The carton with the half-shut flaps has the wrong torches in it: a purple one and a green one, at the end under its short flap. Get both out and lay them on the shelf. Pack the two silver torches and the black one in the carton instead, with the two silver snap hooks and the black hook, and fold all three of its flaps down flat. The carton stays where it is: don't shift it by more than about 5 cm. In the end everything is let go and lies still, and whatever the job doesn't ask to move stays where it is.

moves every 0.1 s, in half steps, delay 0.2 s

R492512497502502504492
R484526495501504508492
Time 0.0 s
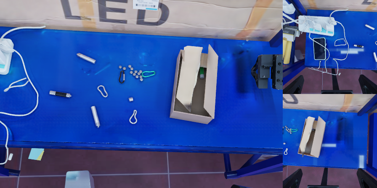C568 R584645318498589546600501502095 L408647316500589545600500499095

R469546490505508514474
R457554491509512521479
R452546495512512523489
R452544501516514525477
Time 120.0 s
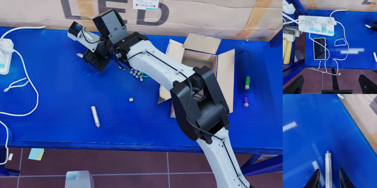C568 R472713365443577529546501589035 L408647316500589545600500499095

R504534494
R507536492
R507536492
R507534492
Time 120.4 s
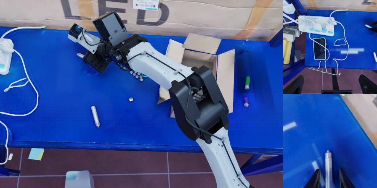C568 R472715365443577529546501589035 L408647316500589545600500499095

R505534492
R505536492
R507534492
R509538491
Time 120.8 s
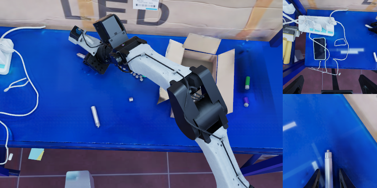C568 R472717366443577529546501589035 L408647316500589545600500499095

R509546489494500496500
R511546489492500495500
R513546487492500493472
R500500500500500500472
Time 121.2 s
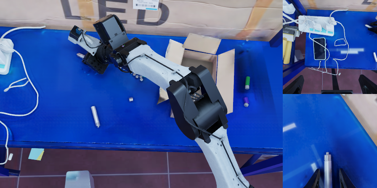C568 R471717366441575530546500589035 L408647316500589545600500499095

R500500500500500500486
R502502500500500500495
R502502500500500500495
R506488498500502500495
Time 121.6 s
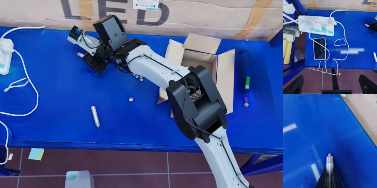C568 R470717366440574530545500589012 L408647316500589545600500499095

R510472499500504500490
R530442494498512498490
R549412489498520498490
R579394486496534498490
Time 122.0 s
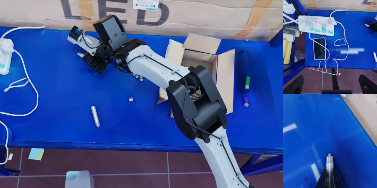C568 R471717366441575530545500589012 L408647316500589545600500499095

R597384485498546500490
R609404490500550500490
R615432494498552498490
R608454498498548498490
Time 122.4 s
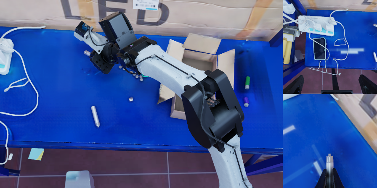C568 R481703361445576536556501583012 L408647316500589545600500499095

R604458497498546498490
R605452495500546500490
R603444495502546500490
R605440493502546500490
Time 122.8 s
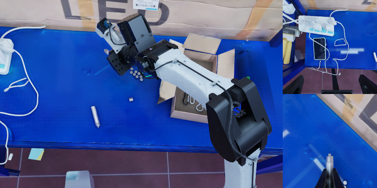C568 R496700359455578543571502570012 L408647316500589545600500499095

R605444491502546500490
R607454486498546498490
R610460482496546498490
R610462480496546496490
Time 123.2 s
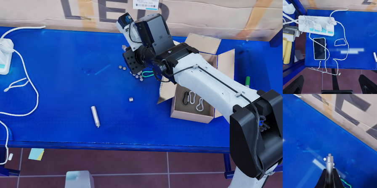C568 R509692357463577551583503556012 L408647316500589545600500499095

R610464478496546496490
R612468478496546496490
R616472476496546496490
R614478474496546496490
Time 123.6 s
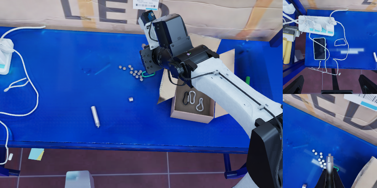C568 R522687355473578556592503540012 L408647316500589545600500499095

R614488472496546496490
R614494470496546496490
R608498472496544496490
R608510474496546496490
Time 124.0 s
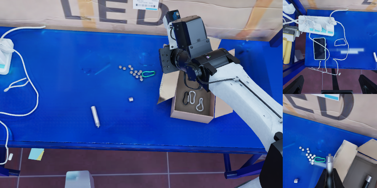C568 R537686352484580558597503522012 L408647316500589545600500499095

R604518473496548496490
R582516478498540496490
R567524483500534496490
R559532486502528496490
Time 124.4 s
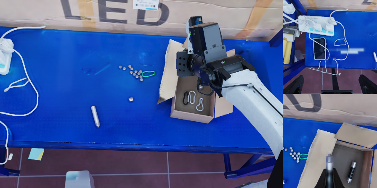C568 R550690348496582557600503504012 L408647316500589545600500499095

R553546488504526496490
R546552495506526496490
R534550502508524497490
R529546508508524497490
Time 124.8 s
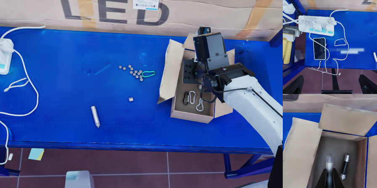C568 R555698345501584554600501496012 L408647316500589545600500499095

R528542508508522497490
R526534506508520497490
R524526504508518497490
R524522504506516496490
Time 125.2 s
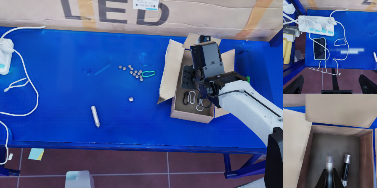C568 R557706345505583555599501490012 L408647316500589545600500499095

R522516502504514496490
R522516502504512496490
R522516498504512496490
R522516496502512496490
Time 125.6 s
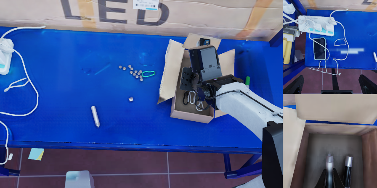C568 R557709346505583556599502487012 L408647316500589545600500499095

R522516496502512494490
R522516498502510494490
R522514496502510494490
R521512493500510496515
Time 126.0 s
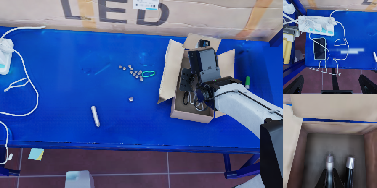C568 R557711346506582557599503487012 L408647316500589545600500499095

R523512492500510494515
R523512490498510494513
R523508490498510494500
R521506491500510496500
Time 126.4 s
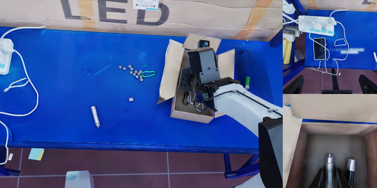C568 R557712347506582557599503487026 L408647316500589545600500499095

R521506491500510496500
R521506491500510494500
R521506491498510494500
R523506492498510494500
R523506492498510496500
R521506491498510496500
R521506491500510496500
R521506491500510496500
R521506491498510494500
R521506489498510494500
R521506491498510494500
R521506491498508494500
R521506491498508494500
R521506491498508494500
R521506491498508494500
R521506491498508494500
R519506491498508496500
R517506491498508496500
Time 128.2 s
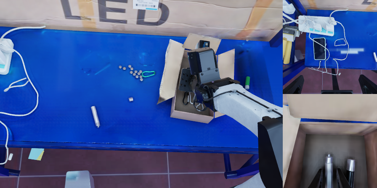C568 R557712347507582557599502486026 L408647316500589545600500499095

R515506491498506498500
R513506491
R511506491
R511506491
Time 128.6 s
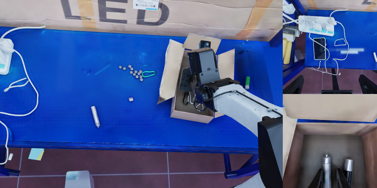C568 R558712347508581558599501484026 L408647316500589545600500499095

R513506491
R511506491
R509490491
R507476488
R503438486494498498500
R497400488492496497500
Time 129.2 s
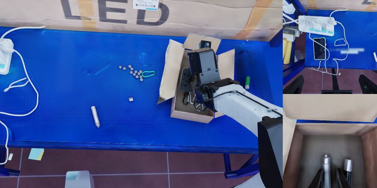C568 R558712346509581558599501484026 L408647316500589545600500499095

R482370493496494500500
R471364490498492500500
R454396471490488499500
R439424454482484497500
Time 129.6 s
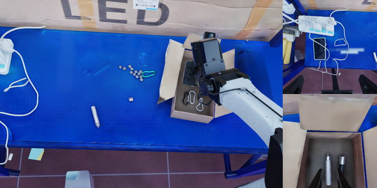C568 R558696347508582557599501484026 L408647316500589545600500499095

R428452447480484497500
R426464447480486499500
R431476451484490499500
R431486455484492499505
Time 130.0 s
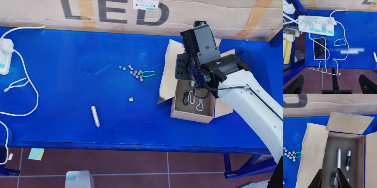C568 R546687342504585552600499494026 L408647316500589545600500499095

R427496457484490497505
R421498458484490497500
R421502458486490497500
R423504460488490499500
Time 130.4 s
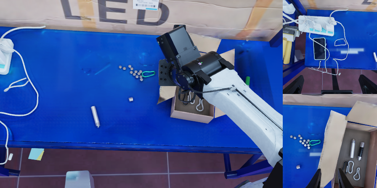C568 R533686336501589546600498502031 L408647316500589545600500499095

R425508461488492499500
R422512462488492499500
R420514462488490499500
R420516462488490499500
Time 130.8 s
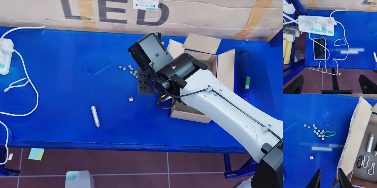C568 R520689330499591540600497508031 L408647316500589545600500499095

R421518460486490501505
R419518460486490501505
R417518458486488503500
R417518456484488503500
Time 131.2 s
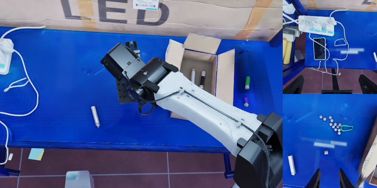C568 R507693326498593536599496515035 L408647316500589545600500499095

R417520456484488503500
R421518458484488501500
R431526459484488501500
R443530462484490501500
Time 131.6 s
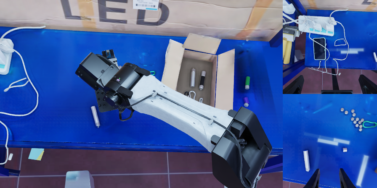C568 R494698321496595531598497522035 L408647316500589545600500499095

R458526467486492501500
R466524474488494501500
R471520478492496501500
R473518480494496504500
